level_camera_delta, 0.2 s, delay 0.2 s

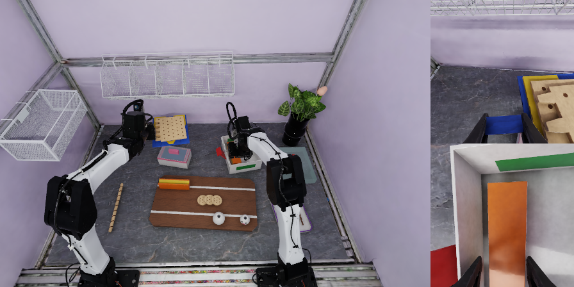R 86 825 614, -21 92 33, 97 15 19, 49. L -301 674 653, -11 49 87, 99 4 11, 35. Camera 881, -1 77 64, 100 1 0

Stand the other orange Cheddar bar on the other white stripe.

R501516497497500499501 L500500500500500500465
